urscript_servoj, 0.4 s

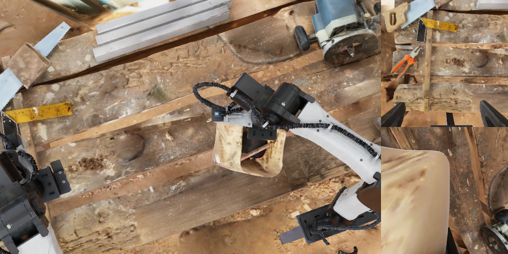R joints 35 92 92 -79 8 -35, 276 -151 208, 24 -1 -97, 91 -36 23, 3. L joints 14 77 99 -83 7 11, 280 358 312, 49 0 -87, 1 -100 1, 94. Camera -12 115 1299, 28 -10 -95, -33 -94 0
servoj([0.6024, 1.5975, 1.6050, -1.3864, 0.1468, -0.6171]) # right
rq_move(246) # right
servoj([0.2412, 1.3523, 1.7339, -1.4536, 0.1160, 0.1938]) # left
rq_move(0) # left

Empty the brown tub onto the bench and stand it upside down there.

servoj([0.5814, 1.6039, 1.6657, -1.2514, 0.2058, -0.8244]) # right
rq_move(255) # right
